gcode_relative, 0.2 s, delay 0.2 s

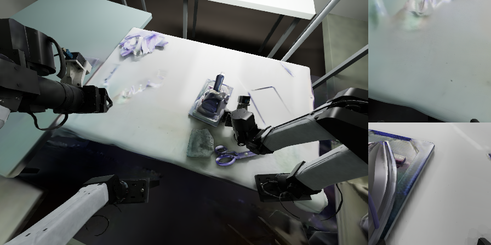R 325 -186 15, 86 -13 -50, -15 -99 1, 78. L 258 329 214, 41 0 -91, 1 -100 0, 70. Camera 38 78 562, 39 -3 -92, -4 -100 2

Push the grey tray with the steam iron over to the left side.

T1 G91 G1 X-1.0 Y5.0 Z0.4 A0.3 B0.2 C0.5 S79.9
T2 G91 G1 X0.0 Y0.0 Z0.0 A0.0 B0.0 C0.0 S70.2
